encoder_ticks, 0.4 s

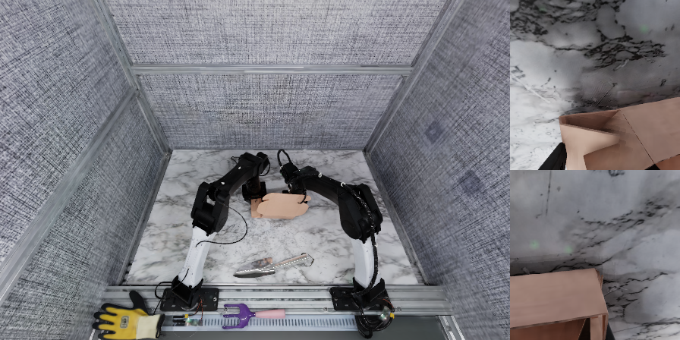R joints 29 122 92 -54 -1 26, 370 -95 24, 8 5 -100, 6 -100 -5, 6. L joints -29 133 116 -76 8 -34, 374 66 57, -9 -11 -99, 9 -99 10, 48. Camera -124 72 881, 64 0 -77, 0 -100 0
2379,3436,3099,1429,2039,2341,6,1715,3558,3373,1188,2140,1656,48

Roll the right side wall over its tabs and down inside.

2380,3439,3099,1426,2044,2340,3,1714,3534,3382,1207,2160,1657,47
